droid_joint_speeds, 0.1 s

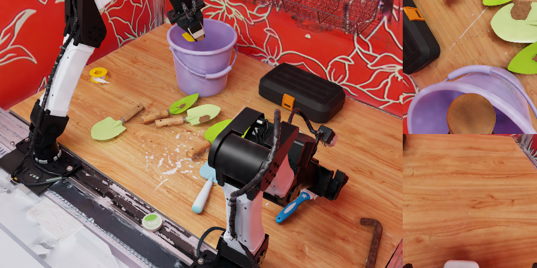R joints 5 83 17 39 16 -1, 351 -318 69, 88 -19 -44, -15 -98 13, 92. L joints -14 125 139 -85 16 112, 440 151 232, 25 -34 -91, -74 54 -41, 21. Camera -440 -563 856, 59 47 -66, 63 -78 1

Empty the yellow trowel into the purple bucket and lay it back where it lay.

[0.00, 0.00, 0.00, 0.00, 0.00, 0.00, 0.00, 0.26, -0.05, -0.31, 0.33, 0.64, -0.22, 0.90]
